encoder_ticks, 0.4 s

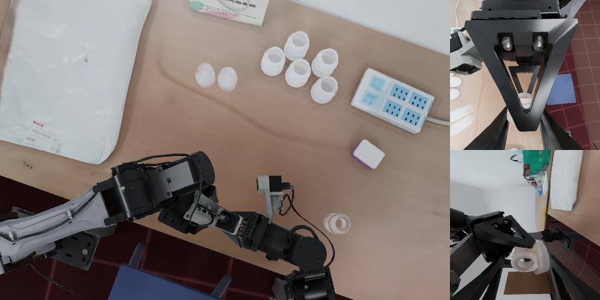R joints 31 60 29 29 -56 90, 179 -34 263, 5 100 -1, -3 -1 -100, 71. L joints -51 93 103 -74 24 39, 182 -14 264, -7 -54 -84, -100 8 3, 44. Camera 208 -39 1412, 8 3 -100, 33 -94 0
2398,2725,2378,2377,1414,3068,71,1472,3108,3215,1204,2325,2487,44

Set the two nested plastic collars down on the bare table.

2403,2740,2387,2384,1424,3070,72,1472,3108,3215,1204,2325,2487,33
